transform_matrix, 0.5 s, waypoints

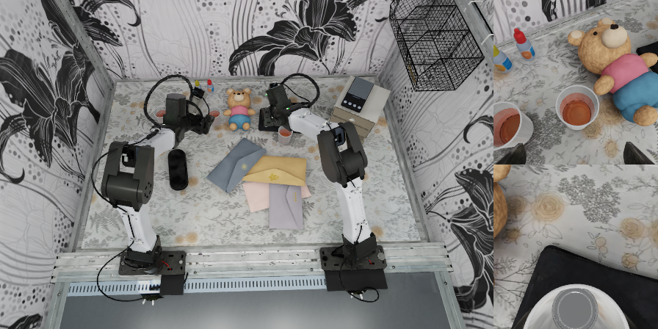R 536 -95 47, 62 10 -78, 17 -99 1, 58. L 496 163 110, 70 -41 -59, -50 -86 1, 76. Camera -166 21 995, 46 -1 -89, -3 -100 0
right matrix: 0.764 0.171 0.622 0.536 0.138 -0.985 0.102 -0.095 0.630 0.008 -0.776 0.047; gripper: 0.058
left matrix: 0.513 -0.502 0.696 0.496 -0.291 -0.865 -0.410 0.163 0.808 0.008 -0.589 0.110; gripper: 0.076

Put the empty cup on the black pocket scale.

right matrix: 0.768 0.169 0.618 0.535 0.134 -0.986 0.103 -0.094 0.627 0.004 -0.779 0.044; gripper: 0.056
left matrix: 0.519 -0.498 0.694 0.496 -0.291 -0.867 -0.404 0.163 0.804 0.008 -0.595 0.109
